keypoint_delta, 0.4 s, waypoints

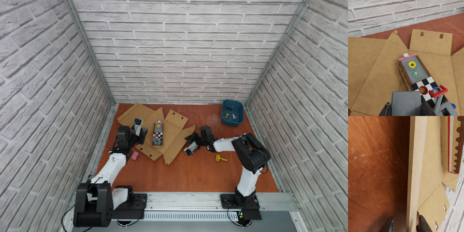R 105 865 489, -65 62 43, -52 -78 34, 29. L -179 731 477, 34 44 83, 92 0 -38, 30. Camera 901, 1 78 63, 100 -1 0

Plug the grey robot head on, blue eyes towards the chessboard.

R499500503500498502500498502 L500493504500495501510495498
